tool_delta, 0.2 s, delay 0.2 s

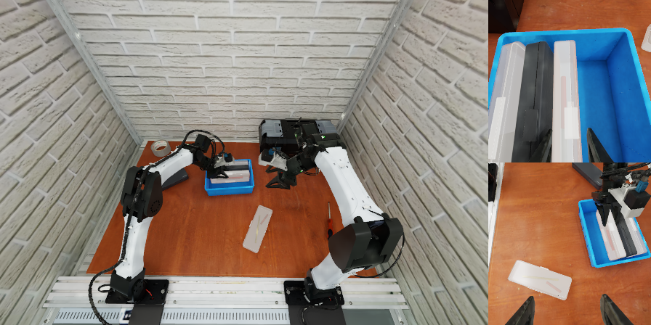R 94 537 362, -68 73 6, 8 -1 100, 60. L -82 722 511, 68 73 5, 7 1 -100, 32. Camera 800, 1 78 63, 100 -1 0

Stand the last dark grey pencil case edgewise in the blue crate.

R511498513504499497501 L524500462500497498499
